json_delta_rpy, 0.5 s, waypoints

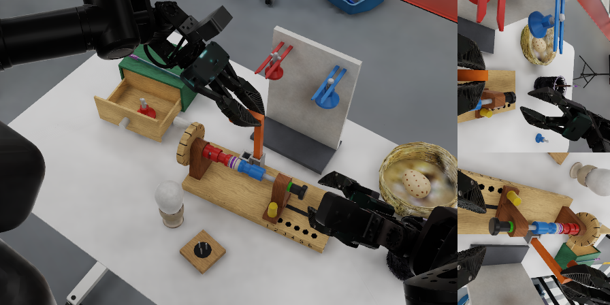R 530 -153 118, 31 74 -59, 81 12 57, 46. L 572 12 182, 10 -80 -59, -99 -13 1, 14. Camera 18 -325 967, 47 34 -81, 59 -81 0

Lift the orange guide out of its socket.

{"right": {"position": {"x": 0.1, "y": 0.0, "z": 0.1}, "rotation": {"roll": -0.1, "pitch": 0.0, "yaw": 0.0}}, "left": {"position": {"x": -3.0, "y": 1.5, "z": -15.2}, "rotation": {"roll": 0.9, "pitch": 0.6, "yaw": 0.5}, "grip": 0.00}}
